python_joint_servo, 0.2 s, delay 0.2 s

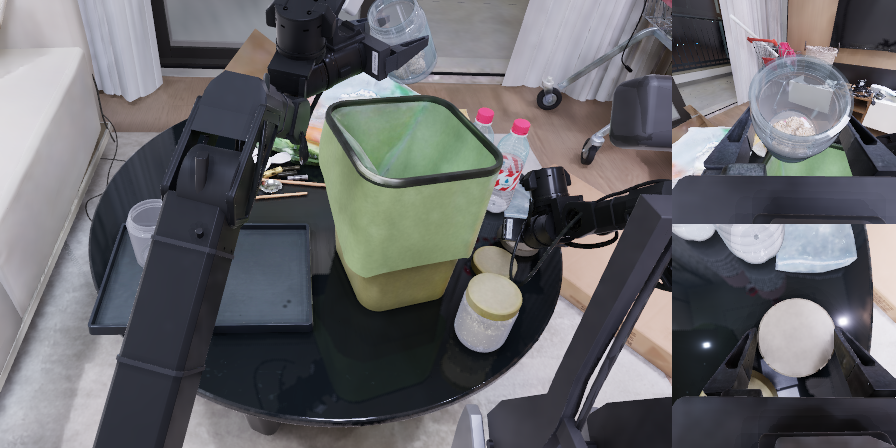R joints 11 158 -116 1 -13 14, 602 -227 17, 64 -7 -77, -11 -99 0, 75. L joints -15 133 -105 -46 -37 -8, 581 76 421, 61 -78 12, -79 -61 0, 75. Camera -130 191 719, 73 -5 -68, -1 -100 6
right.servo_j([0.189, 2.758, -2.022, 0.010, -0.233, 0.247])
right.gripper.move(0.075)
left.servo_j([-0.263, 2.328, -1.824, -0.805, -0.649, -0.132])
left.gripper.move(0.075)

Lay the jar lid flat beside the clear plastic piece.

right.servo_j([0.189, 2.760, -2.030, 0.017, -0.239, 0.254])
right.gripper.move(0.094)
left.servo_j([-0.263, 2.327, -1.825, -0.805, -0.649, -0.132])
left.gripper.move(0.052)
